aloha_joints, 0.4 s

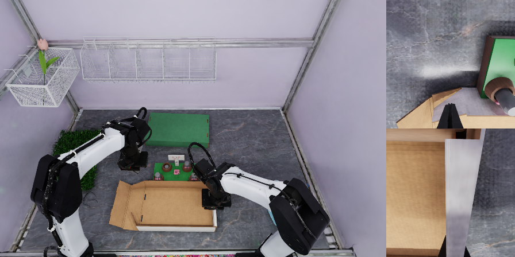R joints 41 89 53 -54 -1 41, 186 -139 30, -2 2 -100, -2 -100 -2, 8. L joints -24 106 85 -68 0 -24, 317 161 84, 1 0 -100, 0 -100 0, 0. Camera -128 -54 864, 65 -1 -76, -1 -100 0
[-0.423, 1.857, 1.491, -1.187, -0.005, -0.422, 0.00, 0.712, 1.551, 0.918, -0.936, -0.019, 0.721, 0.09]

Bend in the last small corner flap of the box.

[-0.424, 1.896, 1.384, -1.075, -0.003, -0.401, 0.00, 0.711, 1.595, 0.879, -0.881, 0.000, 0.738, 0.00]
